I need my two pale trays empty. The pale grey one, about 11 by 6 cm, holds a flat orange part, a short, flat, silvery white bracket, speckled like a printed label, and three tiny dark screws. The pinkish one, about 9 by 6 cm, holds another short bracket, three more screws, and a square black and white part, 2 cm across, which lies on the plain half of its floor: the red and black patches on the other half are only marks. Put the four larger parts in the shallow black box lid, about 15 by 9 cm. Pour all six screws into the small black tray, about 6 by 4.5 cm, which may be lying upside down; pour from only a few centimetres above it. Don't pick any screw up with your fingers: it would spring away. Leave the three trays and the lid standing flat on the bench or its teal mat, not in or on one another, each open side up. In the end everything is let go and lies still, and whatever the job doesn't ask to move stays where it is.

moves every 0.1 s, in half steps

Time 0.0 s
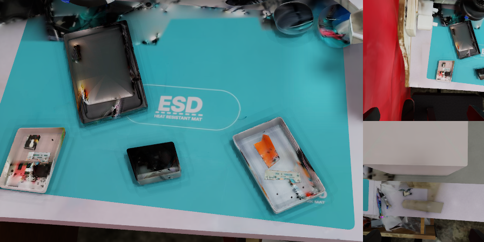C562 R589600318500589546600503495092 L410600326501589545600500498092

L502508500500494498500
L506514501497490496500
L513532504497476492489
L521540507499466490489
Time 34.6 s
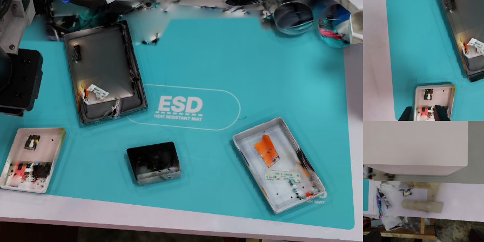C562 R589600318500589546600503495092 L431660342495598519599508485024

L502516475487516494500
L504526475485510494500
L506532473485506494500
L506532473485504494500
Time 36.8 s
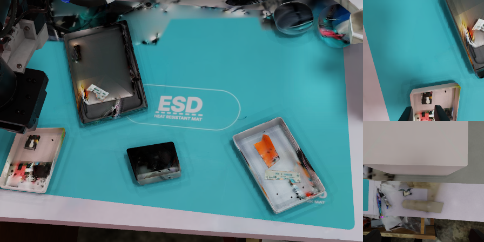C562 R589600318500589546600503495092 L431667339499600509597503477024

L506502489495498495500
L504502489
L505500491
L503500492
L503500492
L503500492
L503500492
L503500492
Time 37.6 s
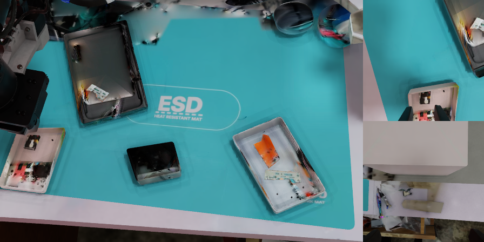C562 R589600318500589546600503495092 L431668339500600509597502477024

L503500492
L501500494
L501500494
L499500494
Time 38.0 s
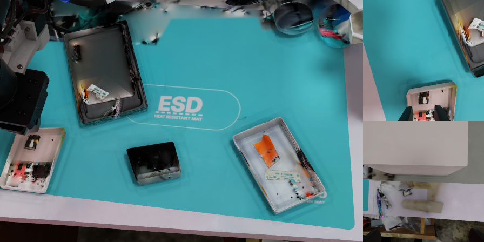C562 R589600318500589546600503495092 L431668338501600509597501477024

L499500494
L499506492496496501500
L499512490494494501500
L498516488494492501500
L496520488492488501500
L496522486492486501500
L496520488492486501500
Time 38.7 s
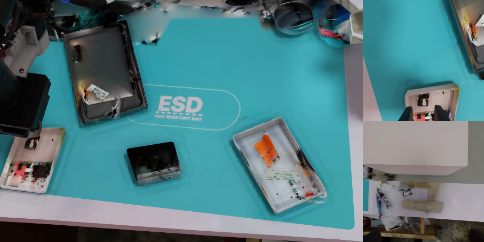C562 R589600318500589546600503495092 L431670337500600506598501480024

L496520488492490501500
L496520488492492501500
L496520488492494501500
L496520488492496501500
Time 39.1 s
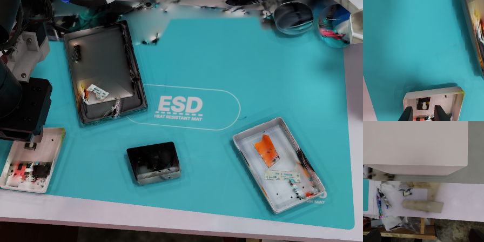C562 R589600318500589546600503495092 L431672337500600503598501483024

L498522488492496501500
L498520488492496501500
L498520488492496501500
L498520488492496501500
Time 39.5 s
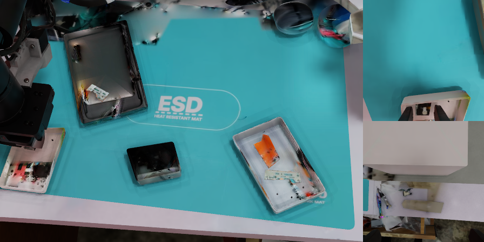C562 R589600318500589546600503495092 L431675336499600500599500483024

L498520488492496501500
L498520486492496501500
L498520486492496501500
L498526484490496501500
L500500500500500500500
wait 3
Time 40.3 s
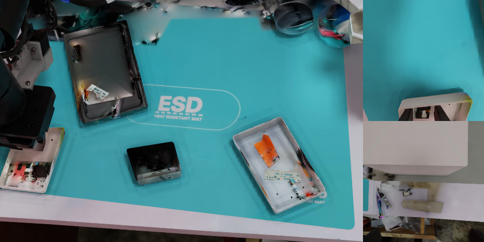C562 R589600318500589546600503495092 L431676335499600498599500483024

L500500500500500500483
L500502500500500500483
L498502500500500502492
L496502501500500502494
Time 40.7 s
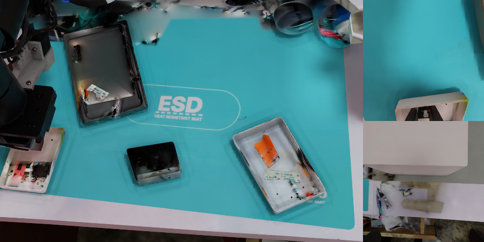C562 R589600318500589546600503495092 L431676335501600498599499483013

L496500501500500502494
L496502501500500502494
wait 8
L499486504504500501490
L499472508510500501490
L501434518524500499490
L504396528538500496490
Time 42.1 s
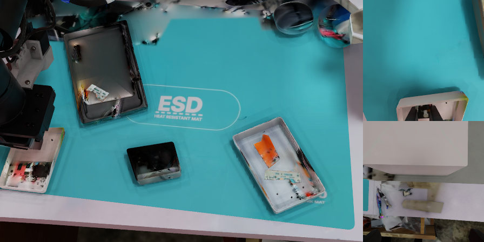C562 R589600318500589546600503495092 L431674336501600501599499483013

L514376538549494493490
L520376543553490490490
L536416537544482485490
L550450535540474480490
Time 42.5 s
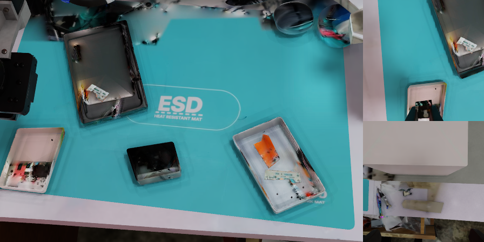C562 R589600318500589546600503495092 L433659341505597523599498488013

L564470537539470474490
L573470544542466470490
L575458554548464467490
L576450562551462464490
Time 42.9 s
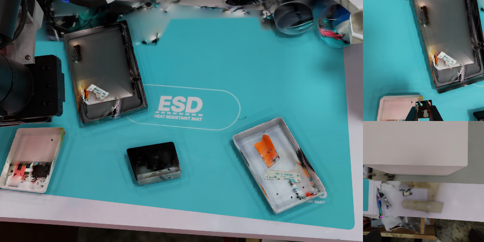C562 R589600318500589546600503495092 L442662343510593535599488502013

L571450560550462466490
L565454559548462469490
L550470549539472474490
L536486541529480480490
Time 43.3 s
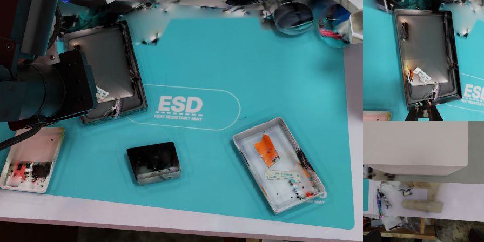C562 R589600318500589546600503495092 L450662347514586549596476513013

L523486533522486485490
L518496526515494490490
L517504518509498495490
L514510512508502497490
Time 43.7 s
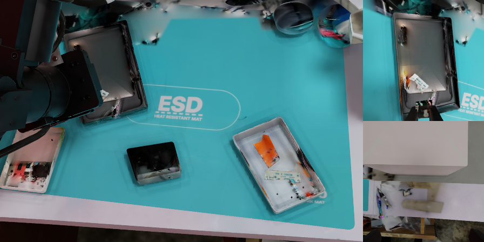C562 R589600318500589546600503495092 L450665348515584551595473516013

L513508508506502497490
L513504508505504495490
L516498512507504495490
L516498510507504495490
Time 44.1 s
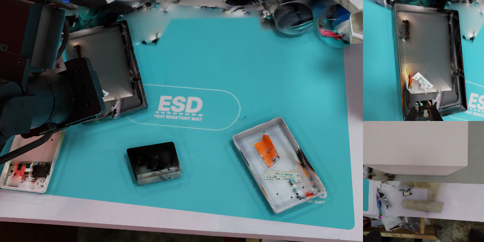C562 R589600318500589546600503495092 L450668348515585550595474516013

L517500508505506495490
L517502508505506495490
L518498510505506495490
L520494509507506495490
